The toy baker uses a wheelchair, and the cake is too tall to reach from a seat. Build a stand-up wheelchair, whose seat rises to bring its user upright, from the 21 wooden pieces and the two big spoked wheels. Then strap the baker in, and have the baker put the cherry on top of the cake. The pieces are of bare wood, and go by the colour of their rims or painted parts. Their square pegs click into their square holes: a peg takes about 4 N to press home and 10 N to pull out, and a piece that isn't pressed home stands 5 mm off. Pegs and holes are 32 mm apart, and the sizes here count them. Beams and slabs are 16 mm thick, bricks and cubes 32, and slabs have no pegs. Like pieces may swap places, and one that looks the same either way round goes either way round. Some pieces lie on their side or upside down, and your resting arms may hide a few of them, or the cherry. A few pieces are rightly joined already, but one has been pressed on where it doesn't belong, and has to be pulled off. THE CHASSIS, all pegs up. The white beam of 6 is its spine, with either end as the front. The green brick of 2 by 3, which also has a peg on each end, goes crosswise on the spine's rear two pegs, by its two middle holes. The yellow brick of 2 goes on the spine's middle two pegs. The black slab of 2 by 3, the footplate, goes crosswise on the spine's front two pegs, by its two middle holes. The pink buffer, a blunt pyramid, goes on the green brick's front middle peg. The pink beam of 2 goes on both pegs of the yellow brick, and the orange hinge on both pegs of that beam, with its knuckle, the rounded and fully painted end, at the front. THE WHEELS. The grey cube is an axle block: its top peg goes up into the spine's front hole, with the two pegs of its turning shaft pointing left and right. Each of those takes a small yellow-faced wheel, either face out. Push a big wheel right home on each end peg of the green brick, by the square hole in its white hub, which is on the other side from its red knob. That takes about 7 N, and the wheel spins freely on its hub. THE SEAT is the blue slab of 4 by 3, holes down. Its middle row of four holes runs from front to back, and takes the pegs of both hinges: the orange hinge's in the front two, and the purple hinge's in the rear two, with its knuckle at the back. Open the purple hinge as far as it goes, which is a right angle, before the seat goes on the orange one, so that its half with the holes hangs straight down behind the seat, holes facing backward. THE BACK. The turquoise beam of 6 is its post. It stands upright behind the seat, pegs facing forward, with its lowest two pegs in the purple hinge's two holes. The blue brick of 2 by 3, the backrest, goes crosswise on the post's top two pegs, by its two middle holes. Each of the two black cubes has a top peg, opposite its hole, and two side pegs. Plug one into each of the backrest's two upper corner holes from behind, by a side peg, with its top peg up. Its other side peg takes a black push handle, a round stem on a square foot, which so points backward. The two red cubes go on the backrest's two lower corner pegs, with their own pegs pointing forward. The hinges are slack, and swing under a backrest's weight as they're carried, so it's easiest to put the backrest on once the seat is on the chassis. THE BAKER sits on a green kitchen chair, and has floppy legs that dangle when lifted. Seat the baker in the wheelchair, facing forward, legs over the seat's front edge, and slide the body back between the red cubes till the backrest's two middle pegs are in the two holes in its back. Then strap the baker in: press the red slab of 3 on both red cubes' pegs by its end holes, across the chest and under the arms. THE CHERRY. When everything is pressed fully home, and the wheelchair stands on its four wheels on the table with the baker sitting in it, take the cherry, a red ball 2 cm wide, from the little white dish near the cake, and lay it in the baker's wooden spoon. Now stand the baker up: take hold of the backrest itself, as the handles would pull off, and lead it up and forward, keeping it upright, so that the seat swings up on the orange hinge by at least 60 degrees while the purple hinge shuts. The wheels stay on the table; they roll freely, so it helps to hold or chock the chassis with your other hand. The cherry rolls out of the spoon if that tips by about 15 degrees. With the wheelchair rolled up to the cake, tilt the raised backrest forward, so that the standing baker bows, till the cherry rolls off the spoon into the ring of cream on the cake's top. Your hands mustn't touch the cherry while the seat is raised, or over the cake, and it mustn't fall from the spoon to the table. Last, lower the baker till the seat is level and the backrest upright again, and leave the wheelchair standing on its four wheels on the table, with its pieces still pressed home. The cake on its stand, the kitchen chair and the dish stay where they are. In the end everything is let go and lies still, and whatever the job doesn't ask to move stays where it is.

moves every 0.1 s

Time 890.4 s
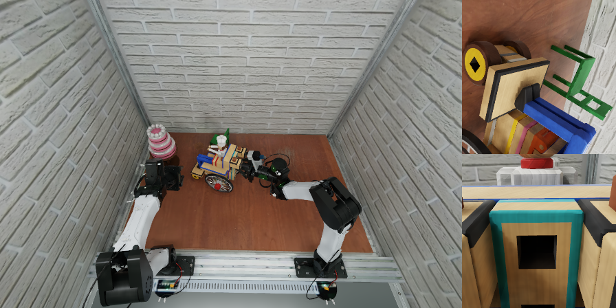C551 R509667374406497534534500594031 L450677369526563573494426567041

R464498515 L467523500471486500500
R468498514 L466524499471486499500
R471498513 L466525497471486498500
R476498511 L466525494471486498500
R479498510 L467525492471486497500
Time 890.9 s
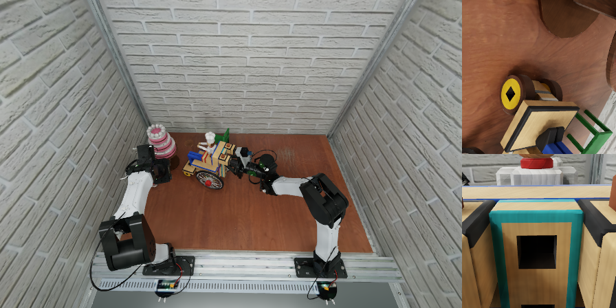C551 R499667378406497534534500594031 L435681373512581558482445581041

R482498509 L467524491471486497500
R484498508 L466524490470485497500
R486498507500500502490 L465523491470485498495
R488498507 L468523490470486498495
R490498506 L480520487476489497500
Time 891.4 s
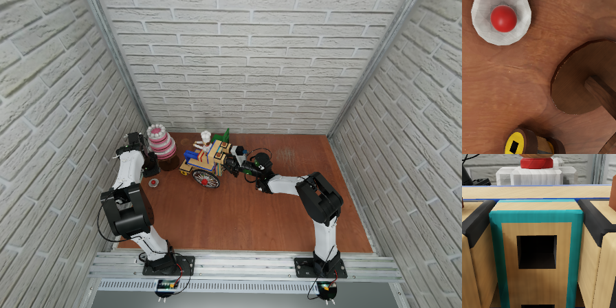C551 R494667379406497534534500594031 L416687377502594533466469589037

R491498505 L485519483477491497500
R492498505 L489517482479492497500
R492498505 L488516485480492497500
R493498505 L490517485481493497500
R493498504 L496516484484494496500
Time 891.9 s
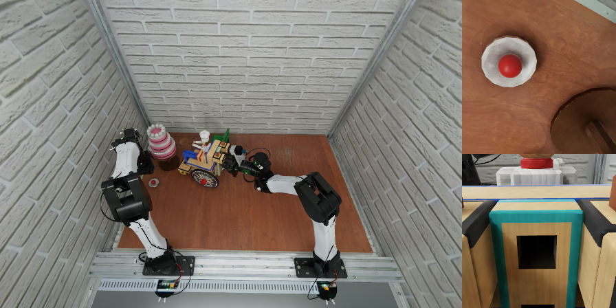C551 R493667380406497534534500594031 L408689377498598519458482589037

R494498504 L498514484485495496500
R494498504 L500513484486496496500
R494498504 L499513486487496496500
R495498504 L499514486487496496500
R496498503 L499515486487495496500
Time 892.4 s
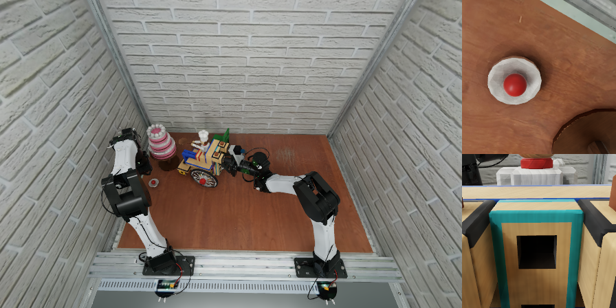C551 R492667380406497534534500594031 L405691376497599512455488588037

R499498502 L499514487487496496500
R499498502 L502512487488496496500
R499498502 L505511487489497496500
R499498502 L508510486490498496500
R499498502 L508510487491498496500
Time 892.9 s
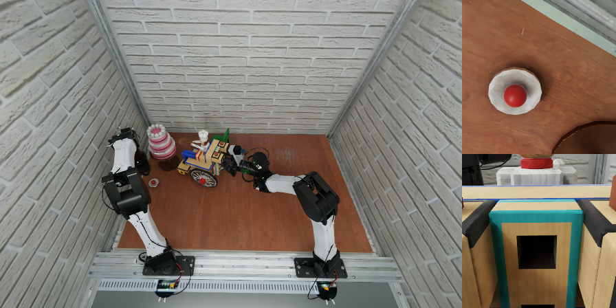C551 R492667380406497534534500594031 L403691376497600509453491588037

R500498502 L508510488492498496500
R500498502 L508510488492498496500
R500498502 L508510488492498496500
R500498502 L508510488492498496500
R500498501 L508510488492498496500
R501498501 L508510488492498496500
R501498501 L508510489492499496500
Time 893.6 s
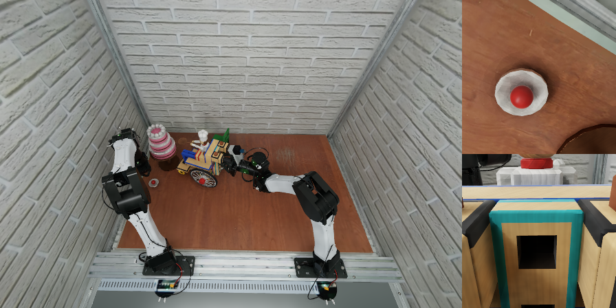C551 R491667380406497534534500594031 L404692375498600506452494588037

R501498501 L506508492494500497500
R501498501 L504505495496500498500
R501498501 L503501497
R501498501 L503501498
R501498501 L503501499
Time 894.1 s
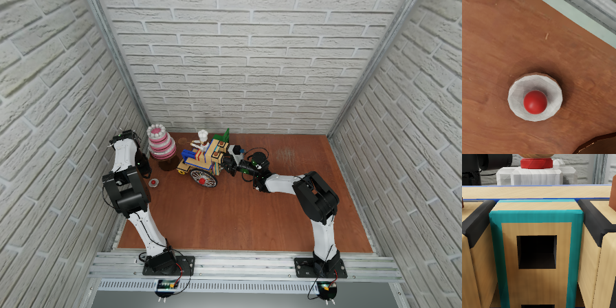C551 R491667381406497534534501594031 L404694373500600502451498587037

R501498501 L503501499
R501498501 L503501499
R501498501 L502501499
R501498501 L502501499
R501498501 L503501499
R501498501 L503501499
L503501499
L502501499
L502501499
L502510500499508500500
L501520500499515500500
L501529501499522500500
L500533502500525500500
L499524505501520501500
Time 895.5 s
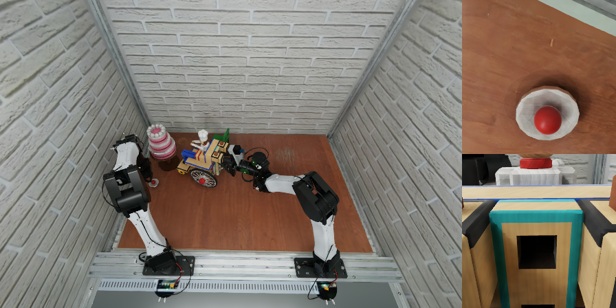C551 R491667381406497534534501594031 L405701371501600499467501594037

L498521507502514501500
L498518507503508501500
L499519505502505501500
L500516503501504500500
L500514504501503500500
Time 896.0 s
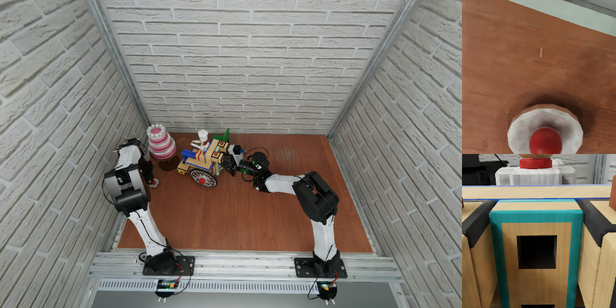C551 R491667381406497534534501594031 L405707372500600500474500596037

L499513504
L500514503
L501514502
L501514502
L501513502
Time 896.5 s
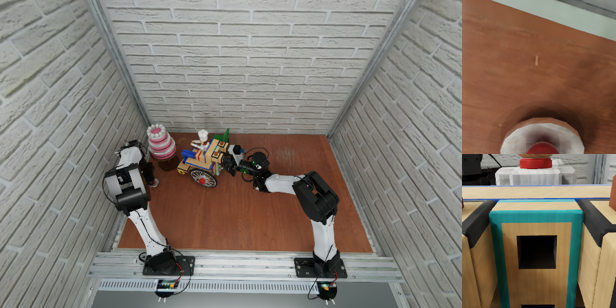C551 R491667381406497534534501594031 L404710373500600501474499597037

L501511502
L501508502
L501506501
L501505501
L501505501
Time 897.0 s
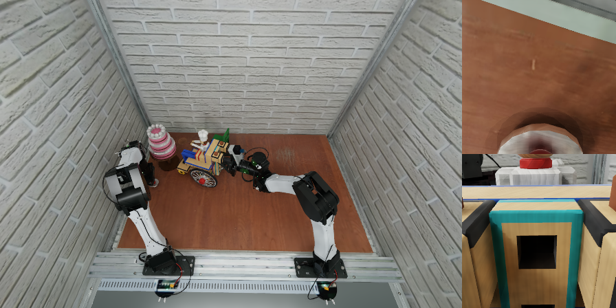C551 R491667381406497534534501594031 L404711373500600501474499597037

L501505501
L501505501
L501505501
L501505501
L501505500
L502503500
L501502500
hold
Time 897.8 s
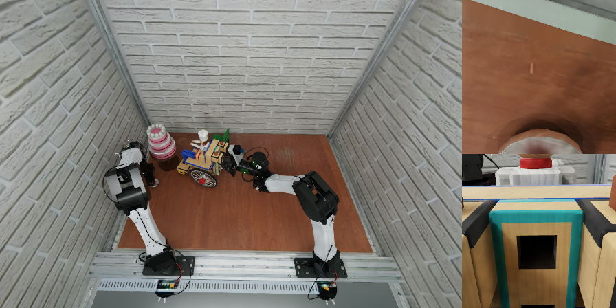C551 R491667381406497534534501594031 L404712373500600501476499597037

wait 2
L501502500
L501502500500500500495
L501502499500500500495
L501501500500500500493
L500500500500500500493
L500500500500500500493
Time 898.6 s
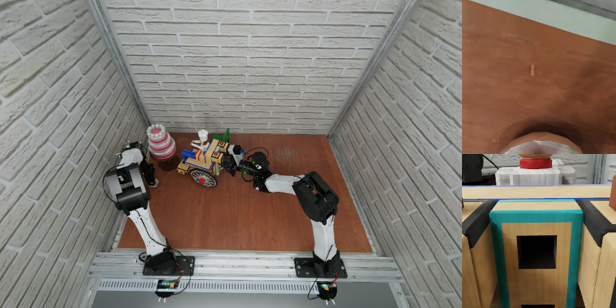C551 R491667381406497534534501594031 L404713373500600501476499597026

L500500500500500500493
L500500500500500500493
L500500500500500500493
L500500500500500500493
L500500500500500500495
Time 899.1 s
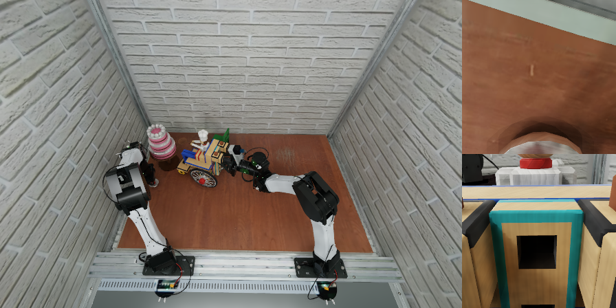C551 R491667381406497534534501594031 L404713373500600501476499597021

L500500500500500500495
L502488498500500500506
L503476496
L509457495501504502500
L514438495502507505500
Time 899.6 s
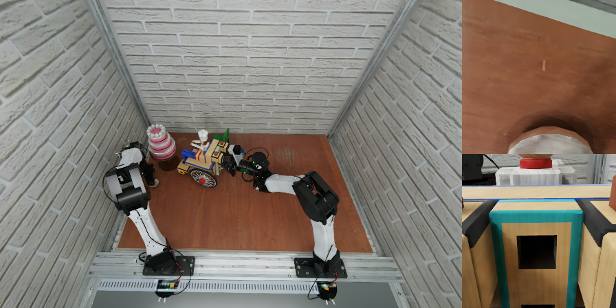C551 R491667381406497534534501594031 L405710372501600499477501597021

L522424498504514510500
L527418499505518513500
L528428498504520514500
L525440497503520515500
L522448497502520515500
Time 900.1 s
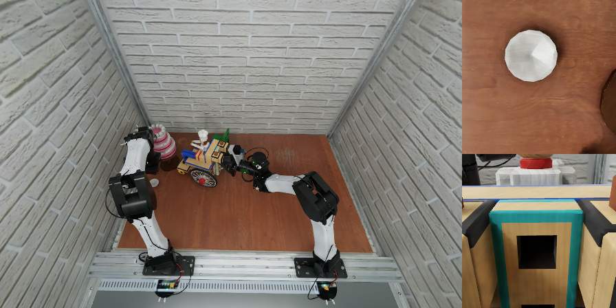C551 R491667381406497534534501594031 L416688374488599506501494600021

L521450498503520516500
L520447500505521516500
L518445501507521516500
L517446502508521516500
L516447503508521516500
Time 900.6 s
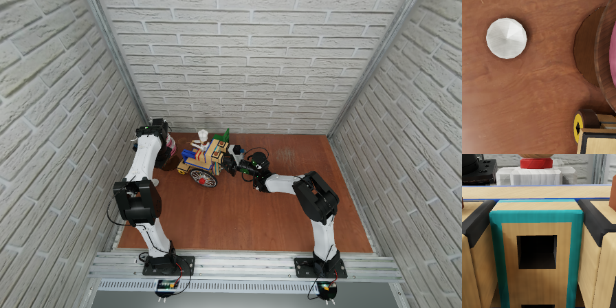C551 R491667381406497534534501594031 L426674376474596515530493595021

L517449502508521517500
L517448502508521517500
L517446500509520517500
L517444500509520517500
L517444500510520516500
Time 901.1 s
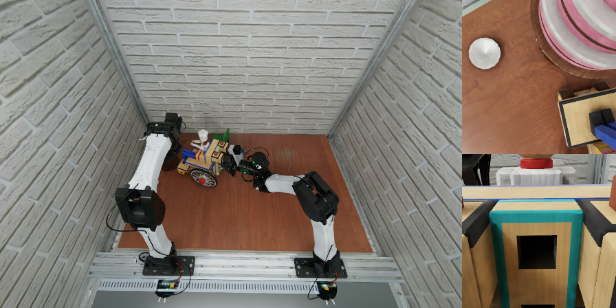C551 R491667381406497534534501594031 L436661378464589528556496583021

L518444500510521516500
L518445502509521516500
L519446504509521516500
L520446505509521516500
L520449504509520516500
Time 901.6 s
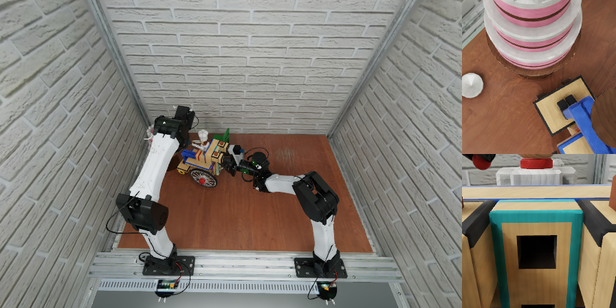C551 R491667381406497534534501594031 L446647381461580545578502563021

L521451502508520516500
L521452501508519516500
L518457500507516514500
L515461499507513513500
L507473499505508509500
